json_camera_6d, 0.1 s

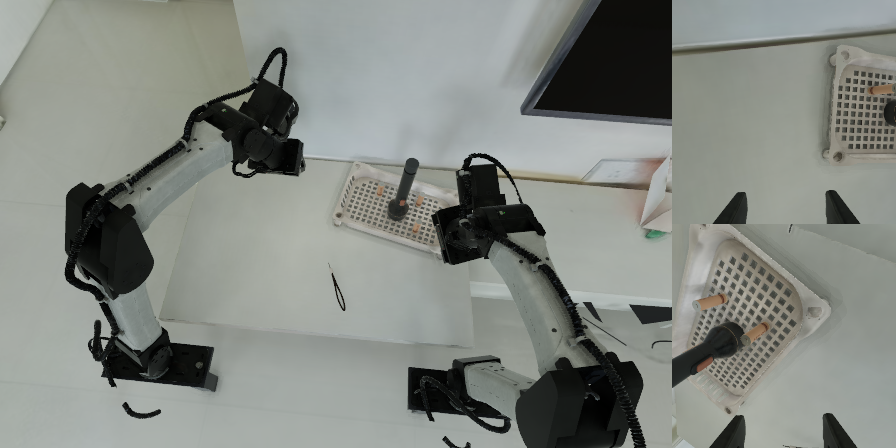R 215 26 815, -10 10 99, 25 97 -7, 47. L -95 -124 859, 30 11 95, 94 12 -31, 47. Camera 875, 2 -46 -89
{"right": {"position": [0.215, 0.026, 0.815], "rotation": [0.964, -0.236, 0.125, 0.246, 0.967, -0.073], "gripper": 0.047}, "left": {"position": [-0.095, -0.124, 0.859], "rotation": [0.146, -0.987, 0.069, 0.944, 0.118, -0.309], "gripper": 0.047}}

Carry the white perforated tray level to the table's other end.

{"right": {"position": [0.204, 0.025, 0.829], "rotation": [0.990, -0.053, 0.131, 0.061, 0.997, -0.055], "gripper": 0.046}, "left": {"position": [-0.052, -0.130, 0.877], "rotation": [0.130, -0.990, 0.052, 0.919, 0.101, -0.381], "gripper": 0.046}}
